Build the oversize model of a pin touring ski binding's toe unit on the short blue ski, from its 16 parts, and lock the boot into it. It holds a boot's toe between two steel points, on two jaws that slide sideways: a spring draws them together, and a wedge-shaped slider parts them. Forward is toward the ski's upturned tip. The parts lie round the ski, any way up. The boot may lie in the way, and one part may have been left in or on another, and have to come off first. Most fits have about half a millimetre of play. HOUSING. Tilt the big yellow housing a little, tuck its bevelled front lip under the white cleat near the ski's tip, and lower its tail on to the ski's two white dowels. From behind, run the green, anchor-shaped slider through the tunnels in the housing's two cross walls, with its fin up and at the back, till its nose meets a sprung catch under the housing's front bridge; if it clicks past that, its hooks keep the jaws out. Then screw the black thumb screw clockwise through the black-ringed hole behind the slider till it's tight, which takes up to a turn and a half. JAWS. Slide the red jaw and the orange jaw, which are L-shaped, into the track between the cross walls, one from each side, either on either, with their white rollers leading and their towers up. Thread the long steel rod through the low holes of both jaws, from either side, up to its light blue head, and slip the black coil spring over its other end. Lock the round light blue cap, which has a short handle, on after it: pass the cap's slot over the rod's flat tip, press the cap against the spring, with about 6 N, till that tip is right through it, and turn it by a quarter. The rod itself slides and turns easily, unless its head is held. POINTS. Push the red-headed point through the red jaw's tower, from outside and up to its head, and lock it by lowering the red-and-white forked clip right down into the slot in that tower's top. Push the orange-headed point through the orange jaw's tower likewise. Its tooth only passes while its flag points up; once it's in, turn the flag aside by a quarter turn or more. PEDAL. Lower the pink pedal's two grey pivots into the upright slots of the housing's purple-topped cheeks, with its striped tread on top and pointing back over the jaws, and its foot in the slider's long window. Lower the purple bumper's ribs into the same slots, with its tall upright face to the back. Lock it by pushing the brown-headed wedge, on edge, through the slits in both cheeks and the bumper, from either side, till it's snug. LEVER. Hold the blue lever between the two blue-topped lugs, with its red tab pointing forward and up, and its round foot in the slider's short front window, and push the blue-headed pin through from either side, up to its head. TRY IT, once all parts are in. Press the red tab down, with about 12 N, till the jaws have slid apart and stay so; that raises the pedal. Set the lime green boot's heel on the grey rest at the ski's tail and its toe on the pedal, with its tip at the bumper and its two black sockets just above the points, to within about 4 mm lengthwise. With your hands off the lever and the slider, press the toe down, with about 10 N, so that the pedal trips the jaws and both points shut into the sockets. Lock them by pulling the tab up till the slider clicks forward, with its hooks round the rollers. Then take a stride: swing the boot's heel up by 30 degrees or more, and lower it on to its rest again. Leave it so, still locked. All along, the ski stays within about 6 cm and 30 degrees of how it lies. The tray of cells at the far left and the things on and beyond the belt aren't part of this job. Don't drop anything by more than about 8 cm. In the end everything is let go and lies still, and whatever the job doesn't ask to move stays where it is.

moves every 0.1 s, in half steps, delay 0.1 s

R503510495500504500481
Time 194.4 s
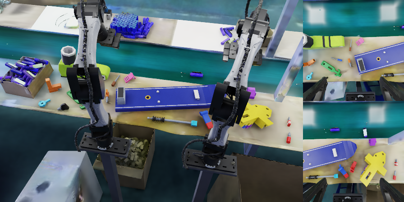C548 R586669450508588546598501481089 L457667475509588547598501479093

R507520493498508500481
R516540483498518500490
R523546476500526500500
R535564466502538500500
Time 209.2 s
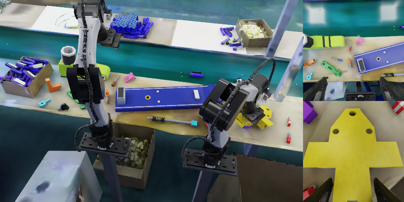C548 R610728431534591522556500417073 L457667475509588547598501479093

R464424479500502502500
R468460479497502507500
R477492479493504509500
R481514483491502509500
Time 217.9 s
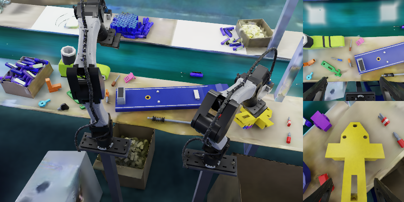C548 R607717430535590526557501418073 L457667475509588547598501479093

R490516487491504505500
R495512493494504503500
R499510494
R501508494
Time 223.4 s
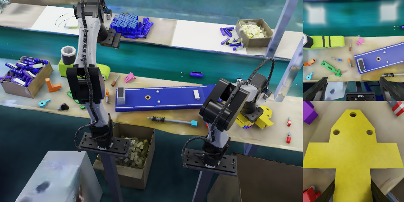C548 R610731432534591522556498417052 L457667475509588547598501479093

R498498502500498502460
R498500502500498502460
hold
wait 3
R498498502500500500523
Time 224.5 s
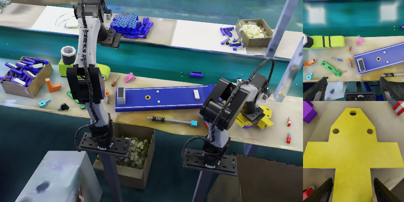C548 R610731432534592521557498418073 L457667475509588547598501479093

R500496502
R500496502
R500496502
R502496502
R500496502
R500496502
R500496502
R502496500
R502496500
R500496502
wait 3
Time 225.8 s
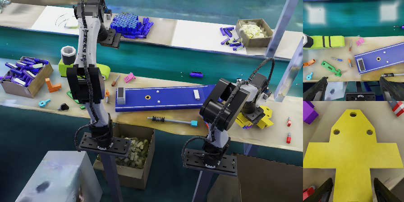C548 R610731432534591521557498418073 L457667475509588547598501479093

hold
R491476493
R480452487
R471430482
R464428477
R470462476493500505500
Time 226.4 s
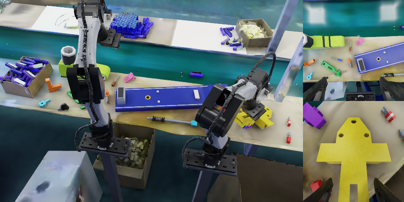C548 R608719431537589526557500418073 L457667475509588547598501479093

R476494477489500508500
R485516480489502508500
R490516487491500505500
R495512493494500503500
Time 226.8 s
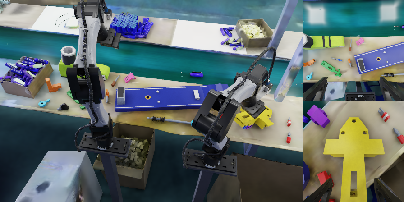C548 R606717429535591523556500417073 L457667475509588547598501479093

R497510496
R497510496
R498510498
R500508498
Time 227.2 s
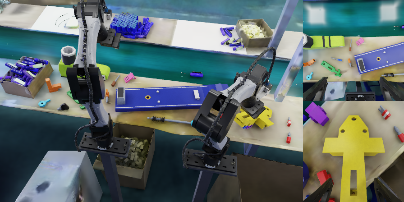C548 R606718429534591523557500418073 L457667475509588547598501479093

R499506496
R499506496
R499504496
R499504496
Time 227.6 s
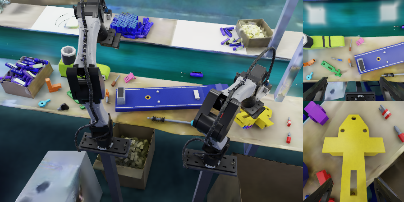C548 R606718429534591522556499417073 L457667475509588547598501479093

hold
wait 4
R505504503
R509510507
R511514508
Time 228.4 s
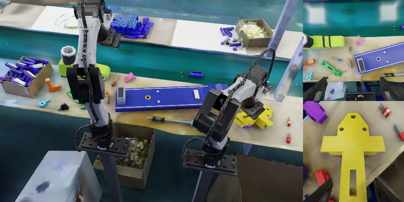C548 R605719429533592521556499417073 L457667475509588547598501479093

R514518510
R512510510
R509504509
R509498507
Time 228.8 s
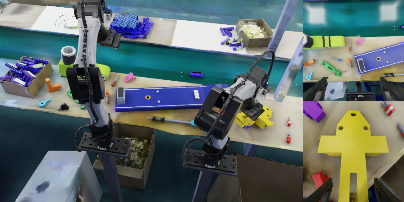C548 R606721429533592521556498417073 L457667475509588547598501479093

R507498505
R507500505
R507500503
R505500503
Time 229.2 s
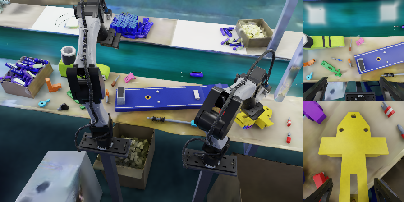C548 R607721430534592522556499417073 L457667475509588547598501479093

hold
hold
hold
hold
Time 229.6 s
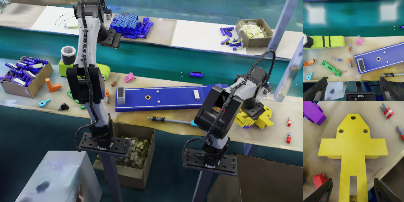C548 R607721430534591522556499417073 L457667475509588547598501479093

R502510502502498502500
R507522503
R511532506
R512534512
R513528518
